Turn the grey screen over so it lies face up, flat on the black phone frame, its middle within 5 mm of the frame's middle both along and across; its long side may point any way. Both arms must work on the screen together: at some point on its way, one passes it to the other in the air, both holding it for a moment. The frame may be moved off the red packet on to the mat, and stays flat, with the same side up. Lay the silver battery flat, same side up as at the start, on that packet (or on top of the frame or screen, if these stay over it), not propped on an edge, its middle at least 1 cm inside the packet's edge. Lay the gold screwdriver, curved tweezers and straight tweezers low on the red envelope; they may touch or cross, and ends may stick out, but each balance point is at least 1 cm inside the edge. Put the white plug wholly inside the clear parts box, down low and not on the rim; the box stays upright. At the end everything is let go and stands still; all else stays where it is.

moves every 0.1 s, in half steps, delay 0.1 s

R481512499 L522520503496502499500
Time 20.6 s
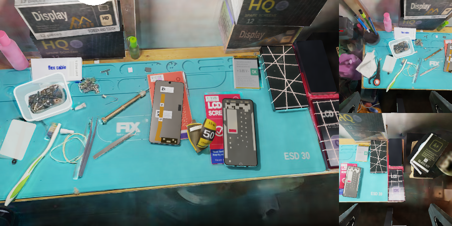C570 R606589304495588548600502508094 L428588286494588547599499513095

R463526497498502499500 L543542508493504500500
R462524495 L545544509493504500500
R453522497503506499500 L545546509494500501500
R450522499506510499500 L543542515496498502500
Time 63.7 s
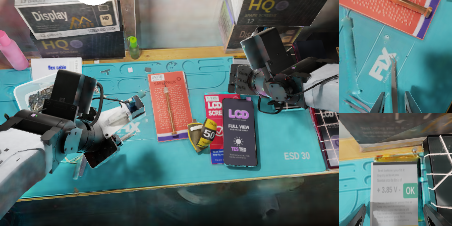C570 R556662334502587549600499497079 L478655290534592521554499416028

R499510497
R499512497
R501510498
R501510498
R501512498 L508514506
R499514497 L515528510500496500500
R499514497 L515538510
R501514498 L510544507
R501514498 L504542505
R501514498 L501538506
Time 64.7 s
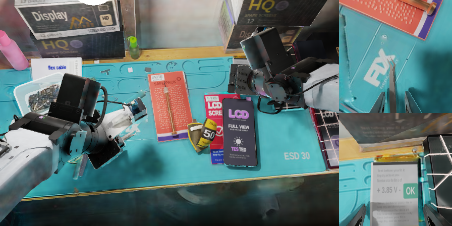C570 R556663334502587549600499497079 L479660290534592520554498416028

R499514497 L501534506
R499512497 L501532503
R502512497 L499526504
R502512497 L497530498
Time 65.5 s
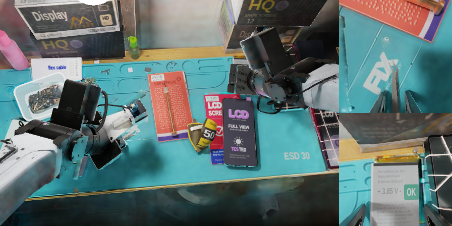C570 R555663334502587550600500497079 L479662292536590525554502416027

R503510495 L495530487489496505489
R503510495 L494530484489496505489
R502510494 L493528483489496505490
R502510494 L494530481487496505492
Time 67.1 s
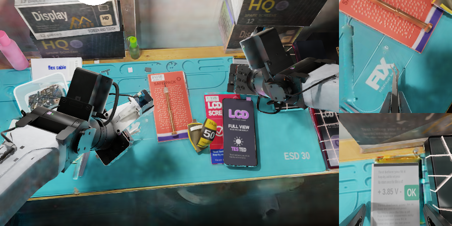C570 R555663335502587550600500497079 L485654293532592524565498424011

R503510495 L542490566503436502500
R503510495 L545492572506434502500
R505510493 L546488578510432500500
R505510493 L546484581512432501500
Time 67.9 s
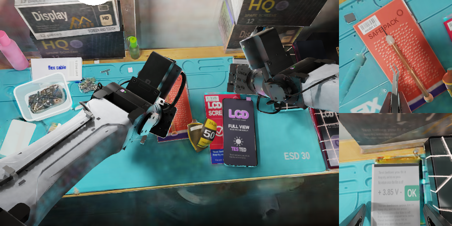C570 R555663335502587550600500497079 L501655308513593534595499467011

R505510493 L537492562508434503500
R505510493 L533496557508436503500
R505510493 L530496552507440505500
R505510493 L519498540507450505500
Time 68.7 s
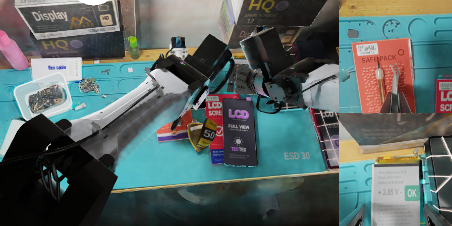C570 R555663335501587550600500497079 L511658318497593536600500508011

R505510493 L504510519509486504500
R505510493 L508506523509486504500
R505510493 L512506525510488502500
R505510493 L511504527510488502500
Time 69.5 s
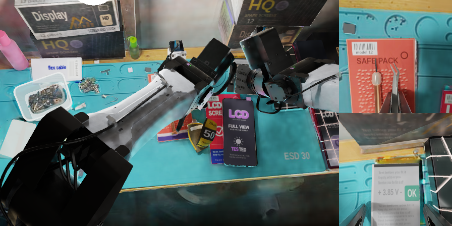C570 R555663335501586550600500497079 L511661319494593536599500515011

R505510493 L503500517509496504500
R505510493 L503498517509496504500
R505510493 L503500517509496504500
R505510493 L503498517509496504500
R505510493 L503500517509496504500
R505510493 L503500517509496504500
R505510493 L503500517509496504500
R505510493 L503500517509496504500
R505510493 L503500517509496504500
R505510493 L503498517509496504500
R505510493 L501498516508496503500
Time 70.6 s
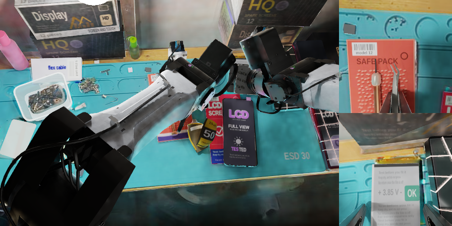C570 R555663335501586550600500497079 L511661320492592537599502516011

R505510493 L501498513
R505510493 L500498510
R505510493 L502496508
R505510493 L501496506
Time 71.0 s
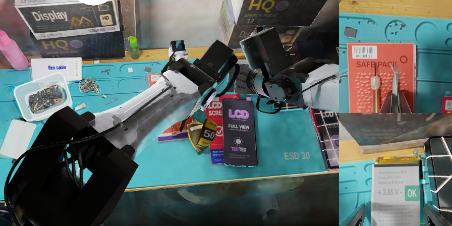C570 R555663335501586550600500497079 L512661321492592539599502516011

R505510493 L501496506
R505510493 L501496506
R505510493 L499496504
R505510493 L502496504
R505510493 L502496504
R505510493 L499496504
R505510493497502498494 L499496504501500498514
R505510493497502498494 L501496506501500498510
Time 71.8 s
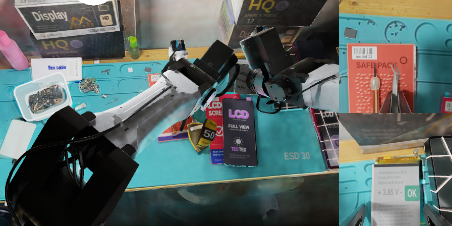C570 R555663335501586550600500497077 L512661321492592539599502517013

R506508492495502497489 L501496503501500498507
R507510490495502497489
R508510491495502497489
R510510490493502495489
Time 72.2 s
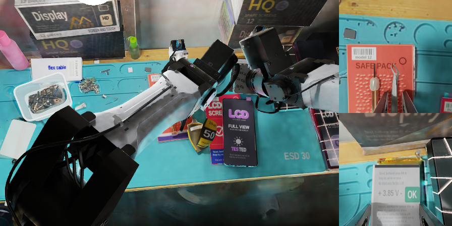C570 R555663335501586551600501497064 L512661321492592539599502517021

R510508490493502495489
R508508488493500495494
R510510490493500495494
R510508490493502495494 L495468497
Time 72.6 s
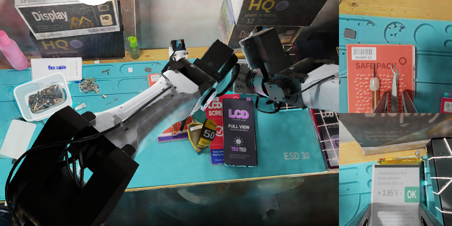C570 R555663335501586551600501497064 L512661321492592539599502517021

R508508488493500495504 L488440492500502500500
R508508488493500495500 L488438492
R508488488493500495500 L470434477503508499500
R508466488493500495500 L449438465505512496500
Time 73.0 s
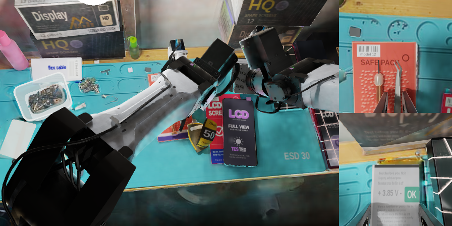C570 R555663335501586551600501497064 L511658320491592539599502516021

R507450490493500495500 L431452452504516498500
R503434475 L427464452504518498504
R497422462 L435472457505520496500
R492410455 L440478456505522496500
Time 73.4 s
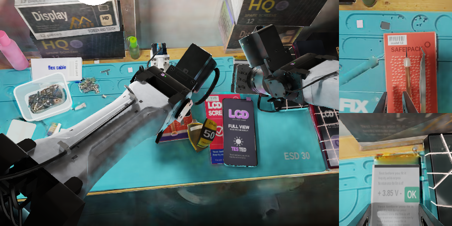C570 R556662332504589545600497498064 L498653311492591540599503511024

R481416443509502504500 L440478456505522496500
R479434432511504505500 L440476456506524495500
R482454424509506504500 L442476457506524495500
R482462424509506504500 L440478456506524495506
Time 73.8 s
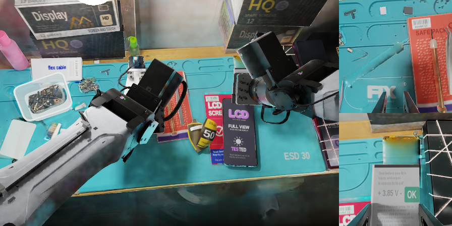C570 R553656320504590544600496500064 L486652303496591541600503504024

R481460429513508506500 L441480455506524495506
R481456433514510507500 L443484453505524496500
R481456433513510509500 L441488452505526496500
R482458439513510509500 L446492455505526496500
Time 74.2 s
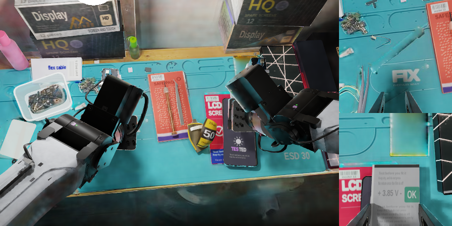C570 R550656307504590544600495501064 L474650295500591542600502497029

R485462444513510509500 L452494457504526498500
R491462457512510508500 L468496466502524497500
R493468471512510508500 L478500472502522497500
R495472482512510508500 L484506477502520497500
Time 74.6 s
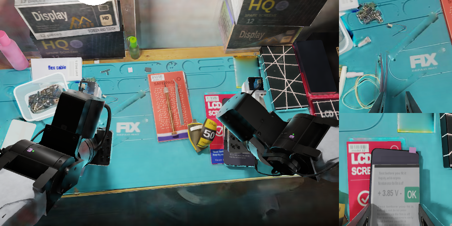C570 R548656297504590544600495500064 L466650290503590543599501490029

R496476485512510508500 L486508478502516497500
R494476488512508508500 L491506482502514497500
R492472494513506509500 L494502488505514496500
R492472497513506509500 L495500489505512496500
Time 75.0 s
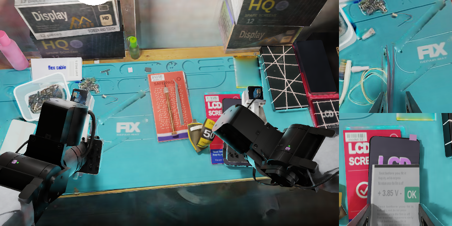C570 R548658294506590544600494499064 L462652287504590543599502486029

R491472499513506509500 L495500489505512496500
R491474496510504510500 L495500489503510495500
R492474494509504508500 L497500491503510495500
R491474496509502508500 L500500493503510495500
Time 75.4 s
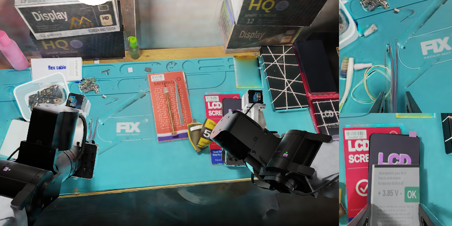C570 R548658293506589546600495497064 L460653285505590543599502484029

R492472497509502508500 L505498496503508495500
R493472500507502507500 L508496498503508495500
R493472500506502509500 L507494500505506496500
R493472500506502509500 L507494500504506498500
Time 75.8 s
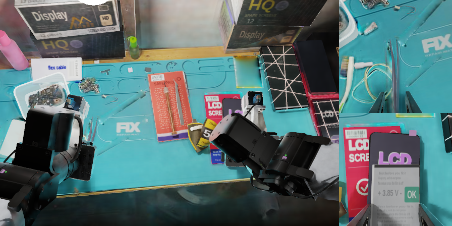C570 R547659293506588547600495497064 L460653285506590543598502483029

R493472500506502509500 L506496499502506497500
R493472500506502509500 L507496497502506497500
R493472500506502509500 L507496497502506497500
R493472500506502509500 L507496497502504497500
R492474502505502506500 L507496497502504497500
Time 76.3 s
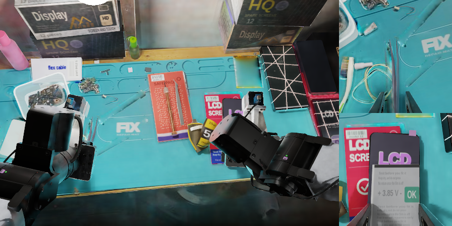C570 R547657292505588547600496497064 L460653285506590543598502482029

R496482502504500505500 L507496497502504497500
R498490503 L507496497503504495500
R498494503 L506496499502504497500
R498494503 L506496499502504497500
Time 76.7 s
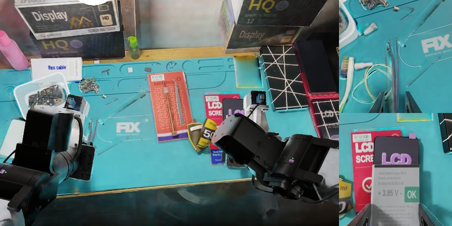C570 R547656292504588548600498496064 L460653285506590543598501482029

R498494503 L506496499
R498494503 L506496499
R498494503 L506496499
R498494503 L506496499
R498494503 L506496499
R498494503 L506496499
R498496503
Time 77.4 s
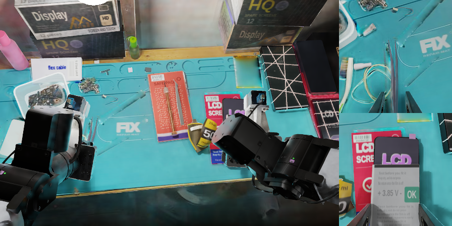C570 R547655292503587548600498496064 L461652285508590544598501481029

R501496503
R498498503
R499498502
R499498502
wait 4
R501508503 L497506493492500502500
R499516504 L495512487483500503500
R501524503 L491520474469498506500
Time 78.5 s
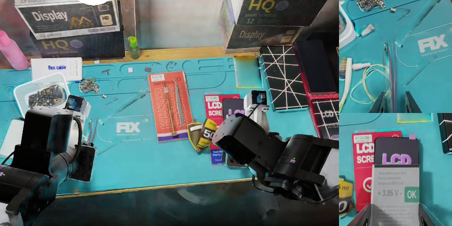C570 R546655292503587549600498496064 L461653284508590542598500480029

R499534502 L488524468460498509500
R501530503 L488520465455498508500
R498526503 L486522461453496509500
R498520503 L485520458454496510500
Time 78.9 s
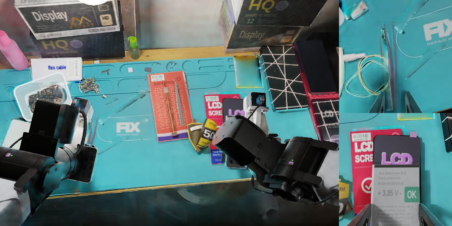C570 R546657292502587549600499496064 L460657280505597525598500481029

R501518503 L487520459457496509500
R502518501499500497514 L488520468469498506500
R503518499499500497514 L492524477481498504500
R507488500498500496511 L493526483488498504500
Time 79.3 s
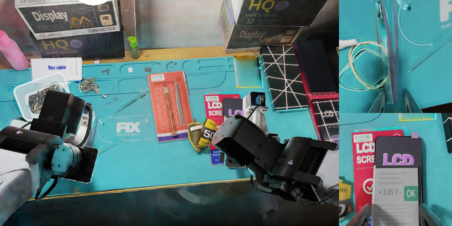C570 R546657293502587550600500496076 L459660277502599510598500481029

R512460496 L493528485491498503500
R512456496 L493526485492498502500
R522438496496496499500 L493522485493498503500
R537436492491492499500 L494518488494498501500
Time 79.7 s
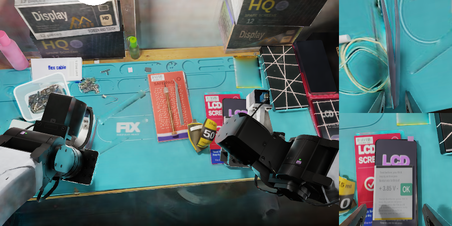C570 R547651292501587550600500497077 L459663276502600509598500481029

R549438485486488495500 L494518488493498503500
R553436483483486496500 L493518485493498503500
R552438478480484494500 L493520485493498503500
R538464477483486493500 L493520485493498503500
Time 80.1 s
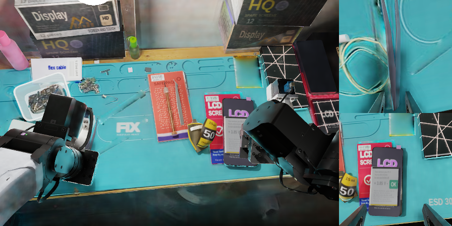C570 R555639291499588547600501500077 L459663276502600509598500481029

R520486482485488494500 L493520485493498503500
R507506486487490494500 L493520485493498503500
R501508491491494496500 L493520485493498503494
R497506498494496498500 L493520485492498502494
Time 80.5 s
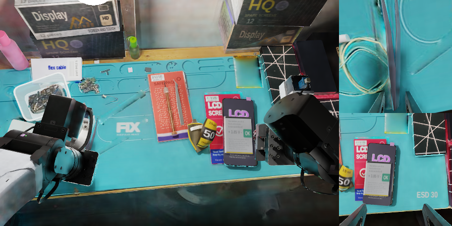C570 R558637289500590543600499503077 L459663276501599510598501481028

R496504499494496501500 L493520485492498502489
R494504501 L496520485492498502489
R494504501 L497520483490498500489
R496504502 L498520482490498500491
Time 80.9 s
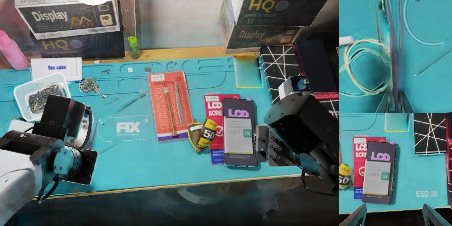C570 R558637289500590543600498504077 L458663277501599511598501482014

R496502502 L499520480488498499493
R496504502 L499520480488498499494
R496504502 L499520480488498499495
R496502502 L498520479488498499495
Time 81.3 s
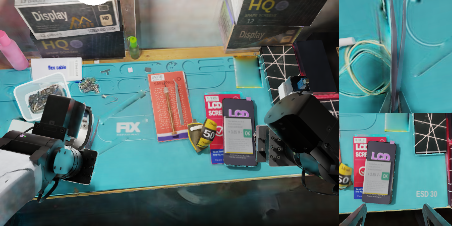C570 R558637289500590543600498505077 L458663277500599512598502482011

R496502502 L499490480488498499504
R496502502 L498460479488498499500
R496502502 L499458480488498499500
R496502502 L519446501493494500500
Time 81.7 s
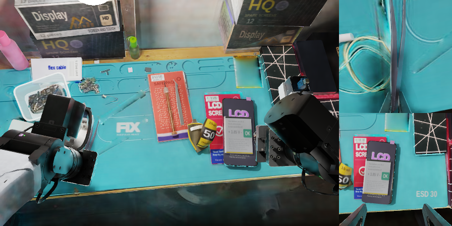C570 R558637289499591542600499505077 L458660276501600509598501481010

R496502502 L539446517493490500500
R494502501 L542456517492488502500
R494502501 L552476524491482503500
R497504501 L553496522488476504500
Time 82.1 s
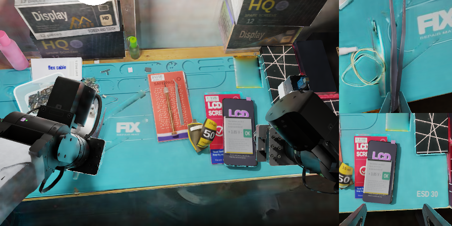C570 R557637289498591542600500505077 L465652281503599512598499482010

L559506527488474504500
L563504536492472504500
L564500542495470504500
L562500543495470504500
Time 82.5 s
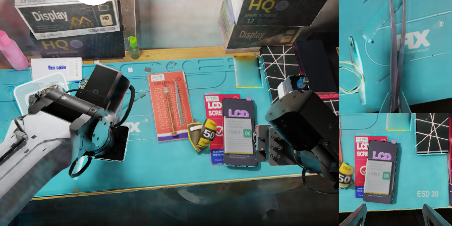C570 R557637289498591541600500505077 L477653287503600508599498490010

L561502545495470507500
L560504544494470508500
L558506540494472508500
L556506539494472508500
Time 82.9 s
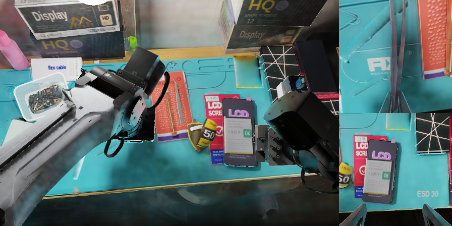C570 R557637289499591541600499505077 L490653296503600509600497499010

L549508534494474508500
L543508530493476510500
L532510520493478510500
L516520511492482512500
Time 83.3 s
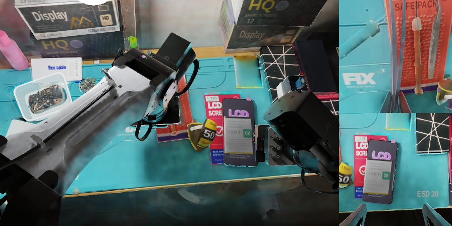C570 R557637289499591541600499505077 L500653303504599510600496508010

L505528503492484512500
L497532501492488512500
L496530499495490511500
L499526502496492509500
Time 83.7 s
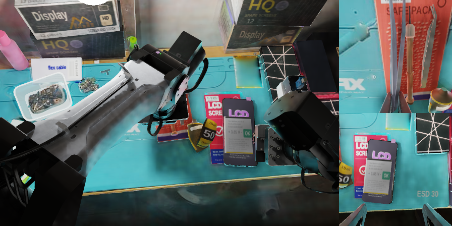C570 R557637289499591541600499505077 L502657304502600507599497512010

L501524503499492509500
L501524506499492509500
L503526507499492509500
L500522507499494509500
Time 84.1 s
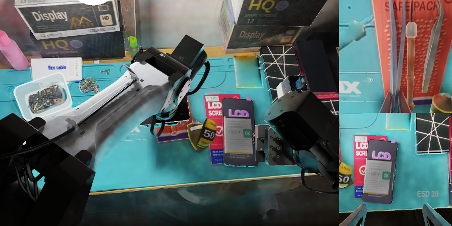C570 R557637289499591541600499505077 L503659304501600507599498513010

L497516505499494509500
L495510504499494509500
L495508504499494509500
L493508503499494509500
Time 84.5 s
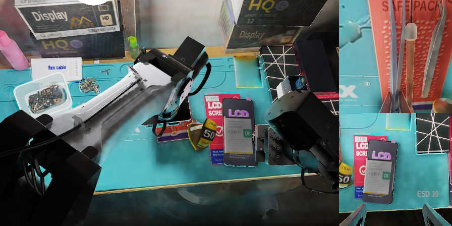C570 R557637289499591541600499505077 L503660304501600507599498514010

L494510501497496508500
L493510500497496508500
L493510500497496508500
L493510500497496508500
L493510500497496508500
L494510498497496508500
L492510497497496508500
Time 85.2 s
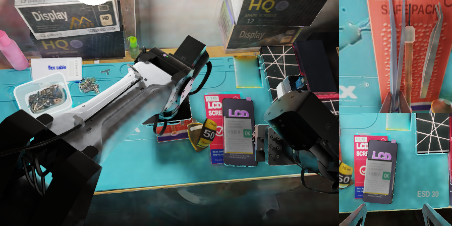C570 R557637289499591541600499505077 L504660305501600508599498515010

L492506497498496506500
L495504497498498506500
L495504497
L495504497
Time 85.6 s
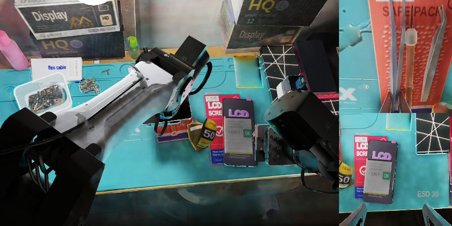C570 R557637289499591541600499505077 L503661305500600508599499515010

L495504497
L495502497
L495504497
L495504497
L495504497
L495504497
L495504497
L495504497
L496504495
L496502495
L496500495
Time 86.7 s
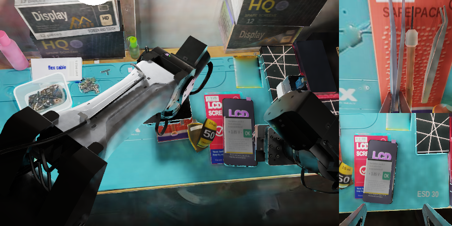C570 R557637289499591541600499505077 L503661305499600507599500515010

L497500498
hold
hold
L498500499500498500514
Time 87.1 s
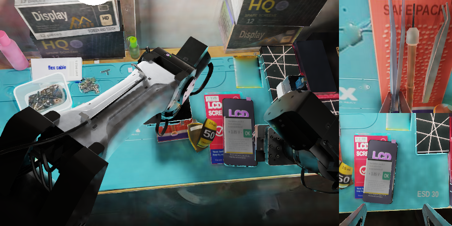C570 R557637289499591541600499505077 L503661305498600507599501515010

L498500499500498500510
L498500499500498500507
hold
hold
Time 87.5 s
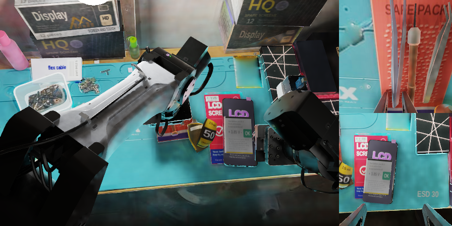C570 R557637289499591541600499505077 L503661305498600507599501516021

hold
L494470501502494501500
L486438503504490505500
L472434505510476510500
L457438509515466513500
L445454506517458517500
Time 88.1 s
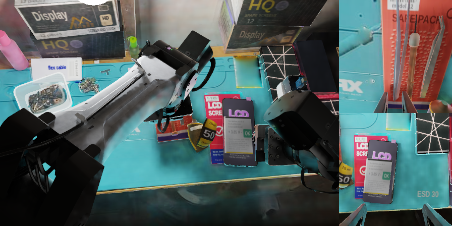C570 R557637289499591541600499505077 L501656306494599509597504524021

L439464507519452518500
L437474507520450521500
L432478507521450522500
L429478507521448522506
